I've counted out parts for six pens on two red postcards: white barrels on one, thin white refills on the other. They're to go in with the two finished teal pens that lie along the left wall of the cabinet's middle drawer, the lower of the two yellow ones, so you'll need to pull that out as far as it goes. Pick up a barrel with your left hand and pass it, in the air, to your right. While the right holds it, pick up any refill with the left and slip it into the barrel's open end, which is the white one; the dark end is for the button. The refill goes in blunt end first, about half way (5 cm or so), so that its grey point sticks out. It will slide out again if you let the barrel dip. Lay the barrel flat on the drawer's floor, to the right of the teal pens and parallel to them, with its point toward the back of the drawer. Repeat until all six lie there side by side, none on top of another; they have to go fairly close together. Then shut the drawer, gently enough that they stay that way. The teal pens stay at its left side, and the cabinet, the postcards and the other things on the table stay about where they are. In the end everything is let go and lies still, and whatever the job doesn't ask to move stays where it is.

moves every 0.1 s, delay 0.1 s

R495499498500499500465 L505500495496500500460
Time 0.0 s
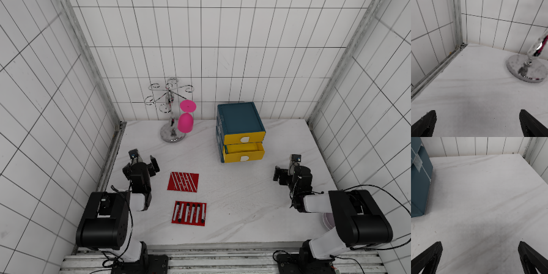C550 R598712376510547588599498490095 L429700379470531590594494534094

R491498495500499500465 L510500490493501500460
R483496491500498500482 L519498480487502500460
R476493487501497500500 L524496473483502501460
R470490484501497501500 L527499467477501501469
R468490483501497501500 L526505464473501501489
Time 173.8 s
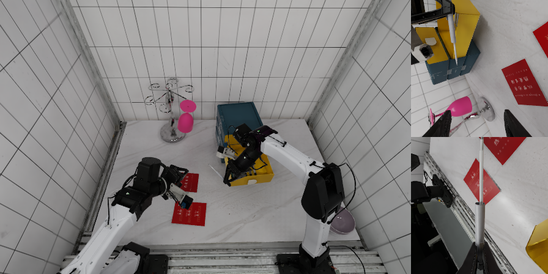C550 R523684344444576468560564548009 L482679345556560557455580459059

R543487518512516483492 L486513481495504501500
R546490520513518481492 L493512485495503501500
R547494520512518480492 L500511487496503501500
R548498520511518479492 L500510490496502501500
R550501520510519478492 L500509491496501501500
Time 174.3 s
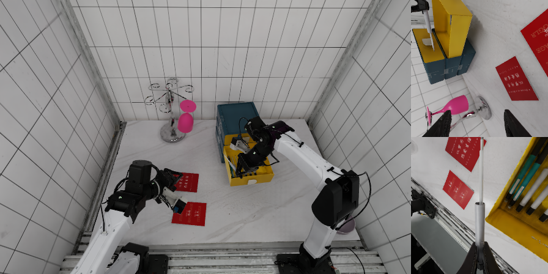C550 R536680351454588488578546543009 L477680342557561555454579459059

R551503520510519477492 L500509492497501500500
R551504519509519478492 L500508493
R548504517508517479492 L500505495
R540503513507514483492 L500501498
R535502511506512485492
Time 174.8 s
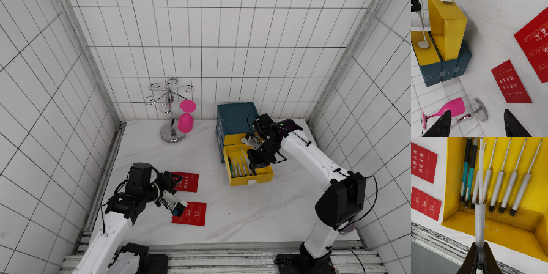C550 R550683359475597503593523529009 L477682339557563553454578457059

R531502508505511486492
R529501508505510487492
R526501507504509489492
R523501506503508490492
R521502505503507491492
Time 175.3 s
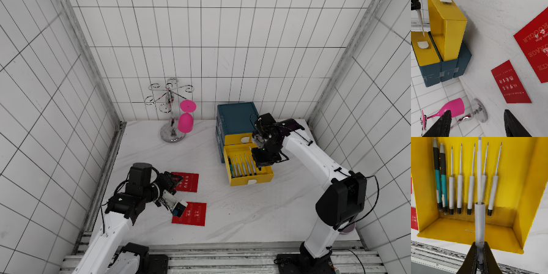C550 R557684362487599509597511521009 L477682339557563552454578457059

R520502505502506491492
R520503505502506492492
R520504505502506492492
R517503504501506493492
R514503503501504494492
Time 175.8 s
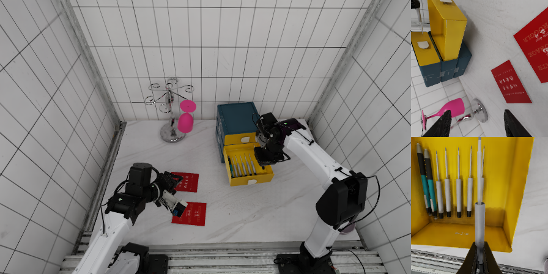C550 R561684364492599511598506517009 L477682339557563552454578457059

R512503502501504494492
R511503501501503495492
R510503501501503495492
R509503501500503496492
R508503501500502496492
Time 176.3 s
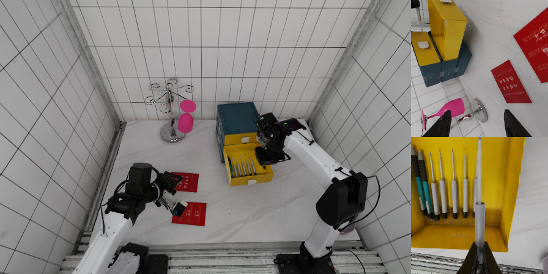C550 R562684364495599512599503515009 L477682339557563552454578457059

R506502500500502497492
R504502499
R502502499
hold
hold
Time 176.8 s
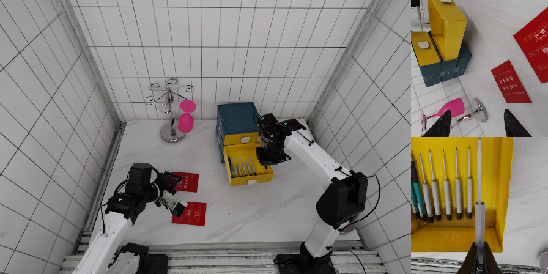C550 R564685364499599512599500513009 L477682339557563552454578457059

hold
R500509502
R500518504
R500531508502501501492
R498538514505501502492
R496536517507501503492
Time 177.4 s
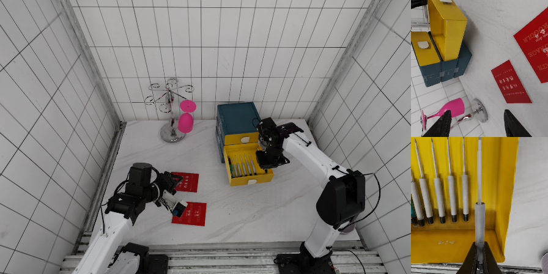C550 R565692363500600509599499512009 L477682339557563552454578457059

R494529521510500504492
R494521520508500504492
R494517516504500502492
R495512513
R496511508500499501492
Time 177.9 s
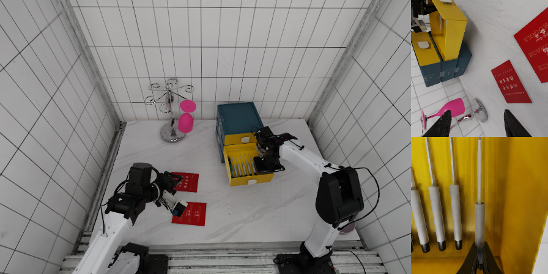C550 R565704366499599512599500511009 L477682339557563552454578457059

R496506506
R497504504
R497502504
R497501504
R497501503500499501514
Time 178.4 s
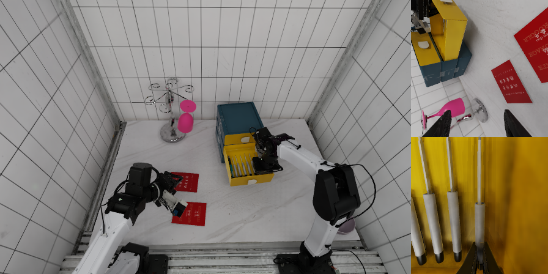C550 R565707367499599512599499511009 L477682339557563553454578457059

R497501503500499501506
R497501503
R497499504
R497498503
R498498503
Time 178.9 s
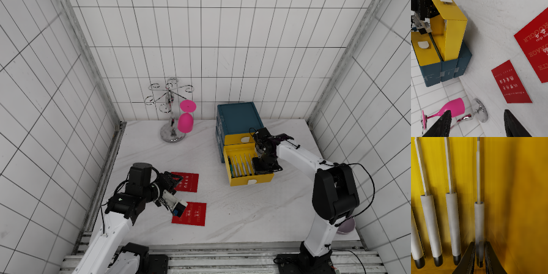C550 R565707367499599511599499511015 L477682339557563553454578457059

R498498503
R498498503
R499498502
R499489501503499501500
R499481501506500502500
R500472499505500502500
R500462497504500501500
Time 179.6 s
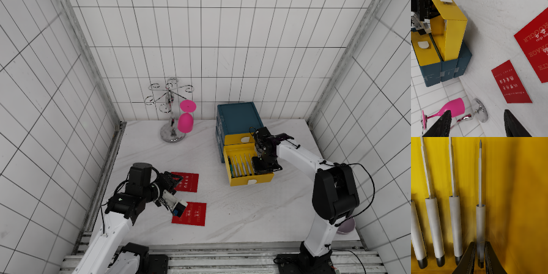C550 R565707368499599512599500511015 L477682339557563553454578457059

R500445493502500501500
R502435486499500500500
R502434476502500499500
R502438466505500499500
R500458459514500500500
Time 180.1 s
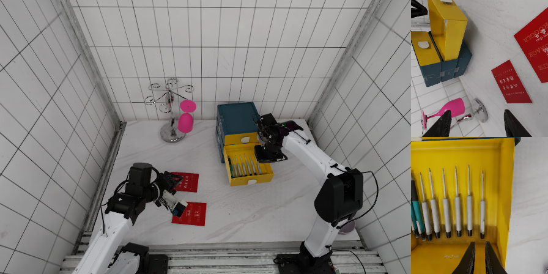C550 R564689371496598518599502511015 L477682339557563553454578457059

R494472461523500501500
R492487466530501501500
R490490478535503503500
R489489489539504504500
R488486493542505506500
